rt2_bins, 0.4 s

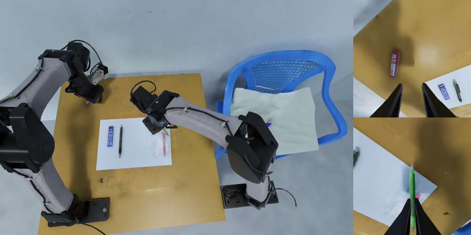R 297 18 52, 17 9 -98, 57 -82 2, 9. L 419 266 67, 3 -1 -100, -51 -86 -1, 40. Camera 59 -4 729, 36 -8 -93, -9 -99 5

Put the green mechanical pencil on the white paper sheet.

0 95 158 116 131 123 37 255 155 145 105 127 130 106 135
